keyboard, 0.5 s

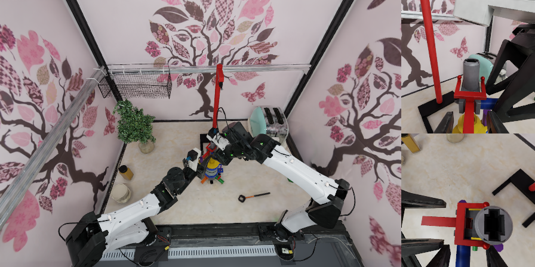R 66 607 395, -50 78 39, 64 2 77, 38. L 13 609 385, 61 -2 79, 79 -1 -61, 34. Camera 894, -1 76 65, 100 1 0

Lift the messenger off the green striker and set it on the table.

R> d60 r28 s6 k2 e15 l2 z14 L> r2
